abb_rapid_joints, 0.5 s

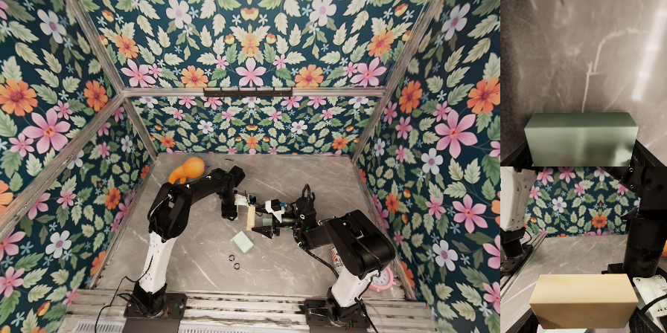R joints 22 101 29 65 -66 -5, 261 -33 155, 4 100 -5, 100 -4 -2, 76. L joints -31 129 98 -58 3 54, 370 79 17, 0 -5 -100, -100 -9 0, 81. Camera -103 -46 853, 67 5 -74, 4 -100 -3
T_ROB_R: MoveAbsJ [22.3,100.6,28.8,65.3,-65.5,-4.7], vmax, fine, tool0;
T_ROB_R: g_MoveTo 75.7;
T_ROB_L: MoveAbsJ [-31.0,128.8,98.3,-58.1,3.1,54.4], vmax, fine, tool0;
T_ROB_L: g_MoveTo 81.4;

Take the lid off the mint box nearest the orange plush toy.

T_ROB_R: g_MoveTo 73.8;
T_ROB_L: MoveAbsJ [-30.9,128.7,98.1,-58.4,3.5,54.4], vmax, fine, tool0;
T_ROB_L: g_MoveTo 92.6;
